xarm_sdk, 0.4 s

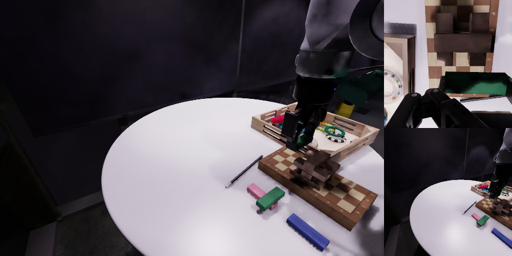R 481 149 116, -1 -1 -100, -9 100 -1, 74. Camera 257 557 387, 78 -38 -49, -46 -89 -4
arm.set_servo_cartesian([481.2, 149.1, 115.6, -179.6, -0.7, -175.0])
arm.set_gripper_position(716)

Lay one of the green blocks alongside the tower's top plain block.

arm.set_servo_cartesian([475.8, 135.4, 103.2, -180.0, -0.3, -174.5])
arm.set_gripper_position(470)
